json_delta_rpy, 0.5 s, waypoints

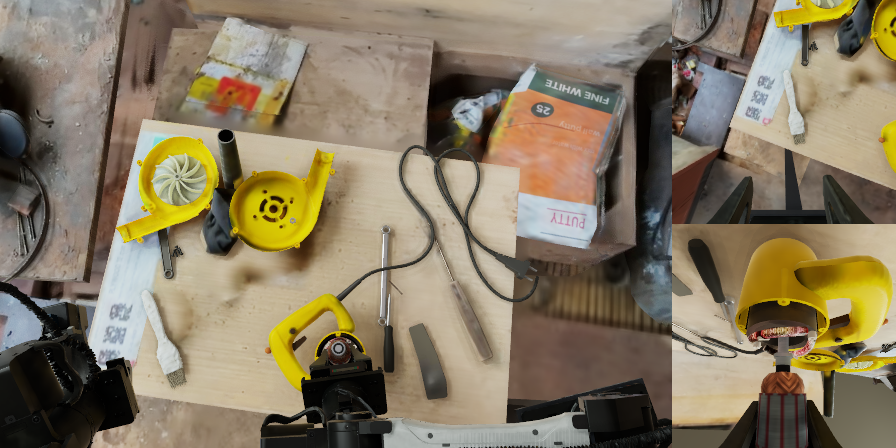R 176 45 140, 63 -8 -77, 10 99 -2, 32. L 218 332 222, 43 0 -90, 0 -100 0, 51. Camera 136 59 962, 26 -6 -96, -23 -97 0

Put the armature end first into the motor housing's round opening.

{"right": {"position": {"x": 2.8, "y": -0.9, "z": -5.0}, "rotation": {"roll": 1.8, "pitch": -1.8, "yaw": 0.0}, "grip": 0.00}, "left": {"position": {"x": 0.1, "y": 0.0, "z": -0.2}, "rotation": {"roll": 0.0, "pitch": 0.1, "yaw": 0.0}}}
